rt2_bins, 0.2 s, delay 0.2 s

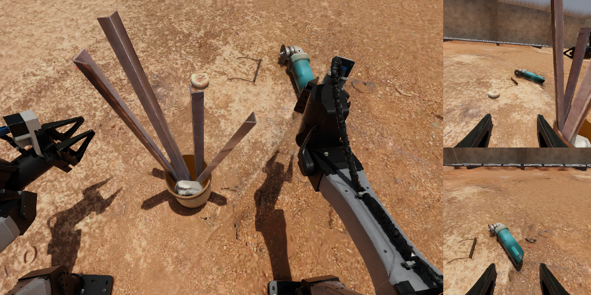R 459 -320 309, 91 -38 -19, -39 -92 0, 48. L 336 236 290, 71 -70 6, -71 -70 8, 49. Camera 66 -82 759, 44 1 -90, 3 -100 0

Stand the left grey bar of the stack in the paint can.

0 128 128 128 128 128 128 122 128 128 128 128 128 128 120
